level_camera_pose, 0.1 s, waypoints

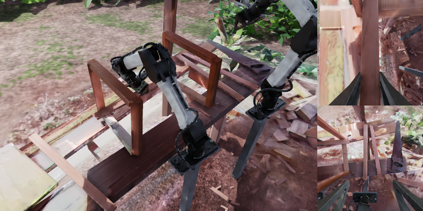R 397 502 1064, -27 89 37, 80 0 60, 94. L -76 811 961, 40 83 38, 66 2 -75, 38. Camera 814, 0 69 72, 100 0 0
R599625516473589537580500560094 L481703490540583538566502425038

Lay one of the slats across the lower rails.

L482703489542583536566499425000
